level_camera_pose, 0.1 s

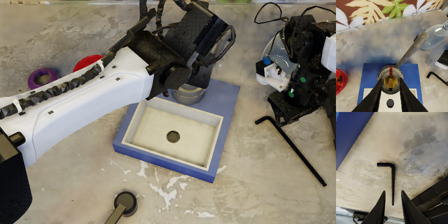R 264 636 329, 4 100 -7, 87 0 50, 31. L 50 545 413, 22 76 62, 95 0 -32, 35. Camera 696, 0 88 48, 100 0 0
R566659332504600493587500550031 L513636353522576562595500468035

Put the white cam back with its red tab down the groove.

R566659332504600493587500550032 L512638354520576562595500469000
